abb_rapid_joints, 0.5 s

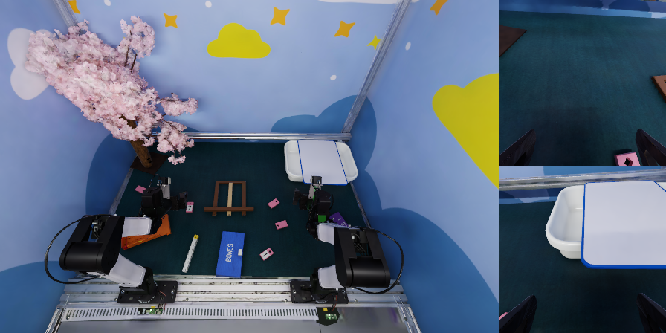R joints -1 82 21 37 -1 2, 376 -315 93, 91 -1 -42, -3 -100 -5, 96. L joints -1 89 24 34 7 -2, 382 277 61, 85 -15 -51, -11 -99 9, 96. Camera -135 -51 894, 63 -1 -78, 0 -100 1
T_ROB_R: MoveAbsJ [-1.3,82.4,21.1,36.6,-1.2,1.8], vmax, fine, tool0;
T_ROB_R: g_MoveTo 95.8;
T_ROB_L: MoveAbsJ [-1.3,89.5,24.3,34.0,7.4,-2.2], vmax, fine, tool0;
T_ROB_L: g_MoveTo 96.2;

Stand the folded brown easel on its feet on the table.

T_ROB_L: MoveAbsJ [-25.3,90.6,56.6,-25.7,-8.9,-9.6], vmax, fine, tool0;
T_ROB_L: g_MoveTo 69.1;
